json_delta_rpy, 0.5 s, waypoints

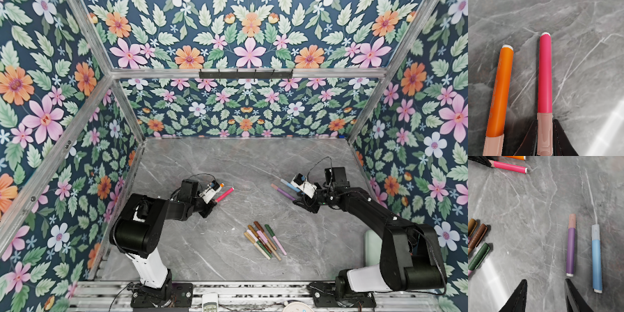R 320 -195 105, 37 57 -74, 84 -54 0, 42. L 349 154 17, 46 -52 -72, -75 -66 0, 14. Camera -113 57 903, 64 1 -77, 0 -100 -1

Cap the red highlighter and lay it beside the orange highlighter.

{"right": {"position": {"x": -3.8, "y": 7.6, "z": -1.2}, "rotation": {"roll": 2.4, "pitch": -0.1, "yaw": 1.4}, "grip": 0.46}, "left": {"position": {"x": -1.3, "y": -5.0, "z": 1.7}, "rotation": {"roll": -0.9, "pitch": -0.3, "yaw": -0.9}, "grip": 0.00}}
